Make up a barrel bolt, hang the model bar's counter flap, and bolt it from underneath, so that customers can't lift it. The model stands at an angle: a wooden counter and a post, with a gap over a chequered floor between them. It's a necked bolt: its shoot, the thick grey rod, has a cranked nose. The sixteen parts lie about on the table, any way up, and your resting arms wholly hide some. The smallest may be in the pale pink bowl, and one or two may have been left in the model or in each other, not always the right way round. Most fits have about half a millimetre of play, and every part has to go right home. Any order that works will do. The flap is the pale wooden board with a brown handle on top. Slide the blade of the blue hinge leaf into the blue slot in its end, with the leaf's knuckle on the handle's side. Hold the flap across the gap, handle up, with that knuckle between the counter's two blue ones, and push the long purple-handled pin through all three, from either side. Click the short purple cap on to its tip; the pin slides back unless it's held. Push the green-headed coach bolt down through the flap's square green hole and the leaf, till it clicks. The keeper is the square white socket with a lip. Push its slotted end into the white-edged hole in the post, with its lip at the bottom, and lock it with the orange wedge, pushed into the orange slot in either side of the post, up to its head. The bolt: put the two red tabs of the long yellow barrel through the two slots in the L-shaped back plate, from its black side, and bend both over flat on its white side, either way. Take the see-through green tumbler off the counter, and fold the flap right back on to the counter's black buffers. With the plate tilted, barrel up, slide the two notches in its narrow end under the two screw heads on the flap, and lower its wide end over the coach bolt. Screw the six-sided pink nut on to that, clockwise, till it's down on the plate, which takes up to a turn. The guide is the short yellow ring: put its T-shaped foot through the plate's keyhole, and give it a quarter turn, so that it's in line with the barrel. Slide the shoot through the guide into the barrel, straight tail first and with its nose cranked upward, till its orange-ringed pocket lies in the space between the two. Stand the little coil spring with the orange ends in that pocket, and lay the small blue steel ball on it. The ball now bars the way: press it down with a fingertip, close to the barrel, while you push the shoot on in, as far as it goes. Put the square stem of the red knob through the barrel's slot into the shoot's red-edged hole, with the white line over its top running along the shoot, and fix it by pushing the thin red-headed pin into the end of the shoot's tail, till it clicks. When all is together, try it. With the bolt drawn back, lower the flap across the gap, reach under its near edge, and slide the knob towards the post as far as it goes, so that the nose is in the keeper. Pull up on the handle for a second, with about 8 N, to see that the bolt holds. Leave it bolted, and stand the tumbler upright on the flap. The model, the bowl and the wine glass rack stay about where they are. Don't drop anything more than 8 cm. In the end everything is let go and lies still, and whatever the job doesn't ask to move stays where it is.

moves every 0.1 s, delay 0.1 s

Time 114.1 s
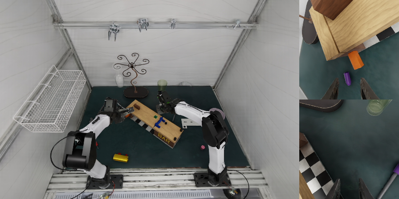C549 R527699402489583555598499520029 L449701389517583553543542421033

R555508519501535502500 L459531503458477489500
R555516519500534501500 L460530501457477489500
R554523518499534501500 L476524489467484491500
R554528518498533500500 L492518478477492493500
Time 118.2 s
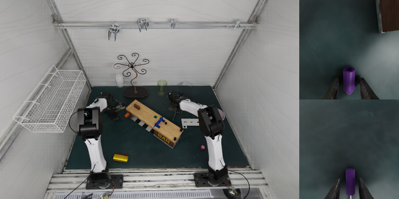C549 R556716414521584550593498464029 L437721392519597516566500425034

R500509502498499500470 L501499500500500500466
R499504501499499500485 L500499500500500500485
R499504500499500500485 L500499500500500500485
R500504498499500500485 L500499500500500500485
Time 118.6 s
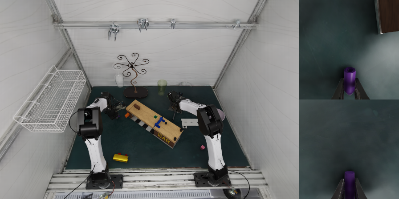C549 R556718416520585549594498465016 L437721392519597516565500424015

R500495498 L500490500
R500485498 L500480500
R499476497 L501471499500499499490
R498467496 L503462500
R490457488500507500490 L515453492500499494490
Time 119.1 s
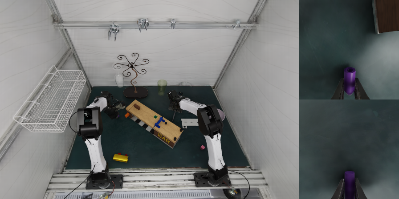C549 R555716415520586548594498465016 L437719392519597515566499425016

R483447480500513501490 L527444484499499490490
R474437473501519501490 L538436475498499485490
R469436464500523501490 L544433470496499482490
R476449459498523499490 L546436466494498480490
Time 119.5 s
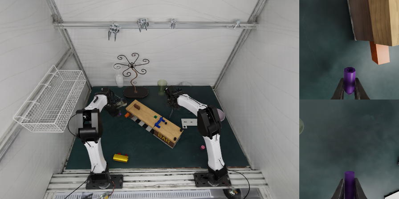C549 R548703413521586546590501457016 L444707388527596513565492425016

R486468456496521497490 L547439465492497479490
R502491463494516494490 L555449475488496476490
R511502473494512493490 L562457487486496474490
R513500484497508494490 L569466498482496473490
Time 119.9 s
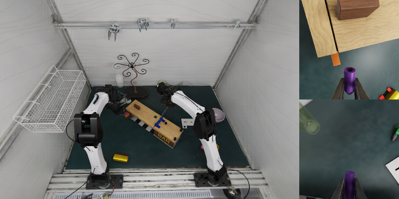C549 R539692405525587542583504444016 L460692381544589507563474427016

R511495492500506495490 L572478502477496472490
R509493494501504496490 L573485500472495473490
R507493495501503496490 L573483497470495473490
R505493497502502497490 L574477494469495474490
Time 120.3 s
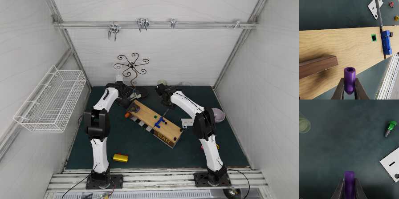C549 R541693403529588539580500441016 L482688384565576493555447436016

R503493498 L574474493467496474490
R501494499 L550478492475496481490
R500495498 L525483492482496487490
R500496498 L506485493489497493490
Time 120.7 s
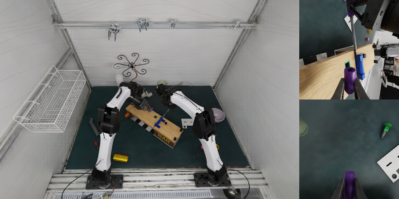C549 R542693402532586539579499439016 L504686383579557477542423452016

R500496498 L498486498494497495490
R500496498 L497489499496498496490
R500496498 L497491501497498497490
R500497498 L497492501499498497490
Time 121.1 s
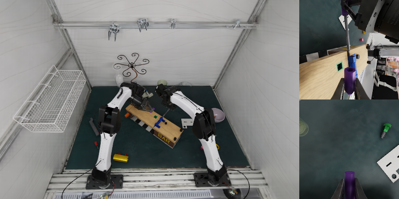C549 R542692402532586540579499439016 L505684381581553475540418458016

R500497499 L499494501
L500497500
hold
hold
